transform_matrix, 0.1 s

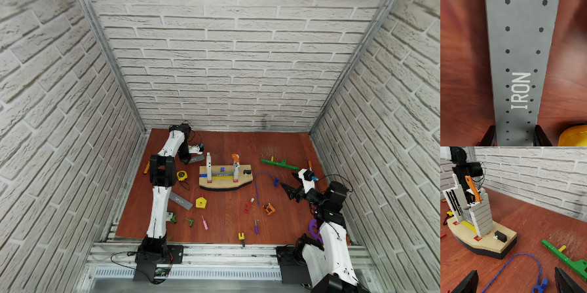R 265 -257 212, 75 62 -21, 64 -77 2, 76. L 479 252 34, -5 1 -100, -94 -34 4, 36. Camera -107 56 915, 62 -1 -79, 1 -100 2
right matrix: 0.151 0.638 0.755 0.265 0.150 -0.770 0.621 -0.257 0.977 0.019 -0.212 0.212; gripper: 0.076
left matrix: 0.336 -0.941 -0.047 0.479 -0.942 -0.337 0.010 0.252 -0.025 0.041 -0.999 0.034; gripper: 0.036

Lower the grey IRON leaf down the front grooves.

right matrix: 0.150 0.638 0.755 0.265 0.150 -0.770 0.620 -0.257 0.977 0.021 -0.211 0.212; gripper: 0.075
left matrix: 0.326 -0.942 0.079 0.473 -0.945 -0.322 0.055 0.238 -0.027 -0.093 -0.995 0.099; gripper: 0.000
